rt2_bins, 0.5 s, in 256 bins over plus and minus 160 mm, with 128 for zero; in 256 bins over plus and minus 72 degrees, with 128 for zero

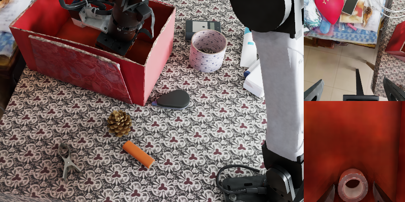R 353 -27 20, 27 27 -93, 87 -48 12, 55. L 270 356 302, 48 1 -88, 1 -100 -1, 92. Camera -170 -71 555, 58 -5 -82, -9 -100 0

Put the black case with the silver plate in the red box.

0 111 86 212 133 131 138 88 128 128 128 128 128 128 0
